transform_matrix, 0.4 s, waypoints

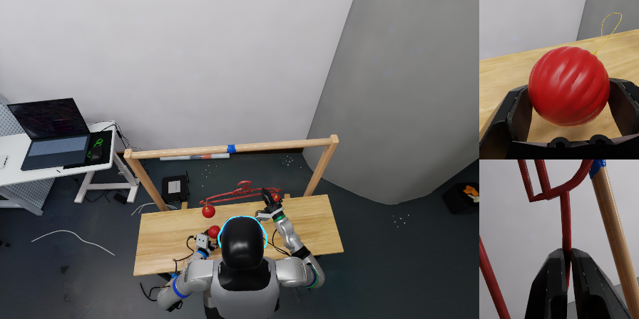R 322 -85 293, 86 46 22, -8 -29 95, 7. L 224 129 73, 87 -41 -28, -36 -91 21, 60. Camera -146 10 1238, 55 0 -83, -2 -100 -1
right matrix: -0.501 -0.083 0.861 0.322 0.839 -0.292 0.460 -0.085 0.213 0.953 0.216 0.293; gripper: 0.007
left matrix: 0.343 -0.364 0.866 0.224 0.075 -0.908 -0.412 0.129 0.936 0.206 -0.284 0.073; gripper: 0.060

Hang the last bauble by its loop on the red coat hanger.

right matrix: -0.467 -0.089 0.880 0.331 0.862 -0.267 0.430 -0.091 0.196 0.960 0.201 0.297; gripper: 0.000
left matrix: 0.134 -0.413 0.901 0.254 0.529 -0.739 -0.418 0.088 0.838 0.533 0.119 0.160; gripper: 0.049
